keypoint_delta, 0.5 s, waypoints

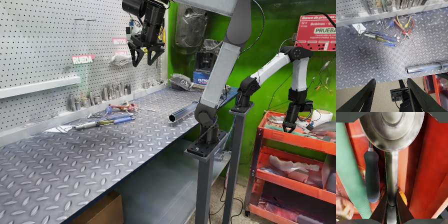R 718 545 1063, -3 100 0, -60 -2 -80, 17. L -90 85 718, -30 91 29, 69 0 72, 65. Camera 352, 0 36 93, 100 0 0

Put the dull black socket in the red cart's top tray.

R501501500510501512493501490 L499499500505500503499501496
